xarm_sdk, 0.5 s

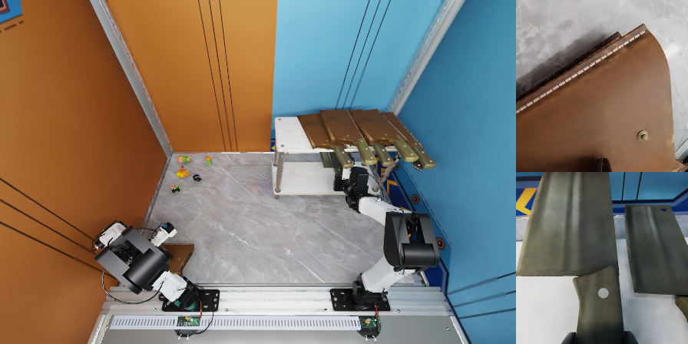R 470 -316 128, 87 -3 -49, -3 -100 0, 32. L 139 409 48, 9 -46 -88, -55 -76 34, 0. Camera -136 53 891, 64 1 -77, 0 -100 -1
right.set_servo_cartesian([470.3, -315.8, 127.5, -180.0, -60.6, -1.7])
right.set_gripper_position(281)
left.set_servo_cartesian([138.9, 409.2, 47.6, 158.8, -18.8, -28.7])
left.set_gripper_position(0)

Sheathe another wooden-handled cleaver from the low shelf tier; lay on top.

right.set_servo_cartesian([400.3, -314.0, 121.2, -178.5, -56.4, 8.5])
right.set_gripper_position(0)
left.set_servo_cartesian([132.9, 404.6, 32.6, 157.9, -17.0, -29.3])
